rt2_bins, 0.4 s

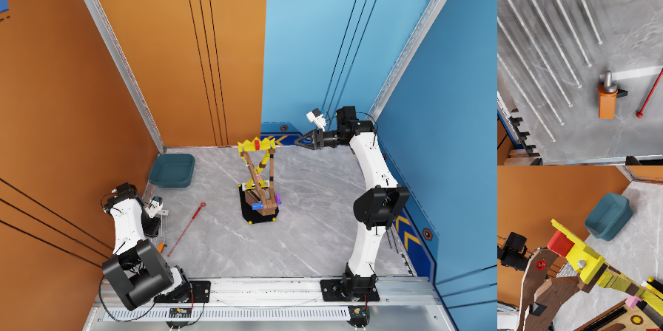R 435 -130 339, 13 96 -26, 60 -28 -75, 38. L 178 441 117, 0 11 -99, -21 -97 -11, 51. Camera -129 51 876, 64 1 -76, 0 -100 -1

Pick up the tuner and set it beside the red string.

0 128 128 128 128 128 128 153 121 127 124 123 130 131 118
